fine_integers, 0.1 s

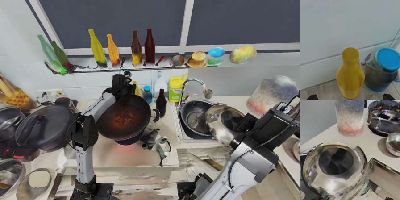R 144 -453 399, 57 -70 -43, -77 -64 1, 69. L 591 99 233, 84 -26 -49, -29 -96 0, 69. Camera -104 -49 812, 69 1 -72, -1 -100 -3
14408,-45326,39850,21091,-9883,13247,6900,59090,9934,23268,25548,-3807,15035,6861

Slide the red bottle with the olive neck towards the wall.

14426,-45316,39851,21106,-9856,13257,6952,59992,9712,22870,25566,-3803,15013,6798
